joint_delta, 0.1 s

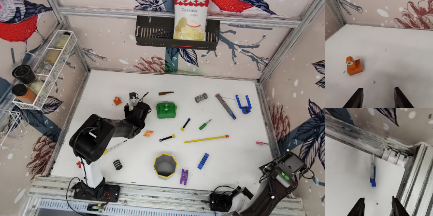R joints -47 42 32 -50 9 17, 109 -467 107, 20 -46 -87, -92 -39 0, 34. L joints -27 108 47 27 -45 -19, 441 212 85, 84 37 -41, 35 -93 -11, 39. Camera -92 14 935, 53 3 -85, 8 -100 1

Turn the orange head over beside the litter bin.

R499494493516498490499 L532531494586445482501
